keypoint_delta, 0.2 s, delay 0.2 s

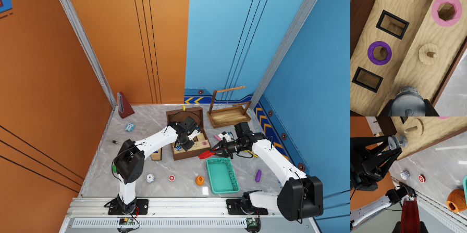R 193 702 352, -83 56 5, 52 80 -29, 19. L 67 765 429, 27 94 20, 61 0 -80, 33. Camera 879, -1 76 65, 100 1 0

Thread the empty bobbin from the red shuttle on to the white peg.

R500500500510515495490485505 L500512499481500527521500475
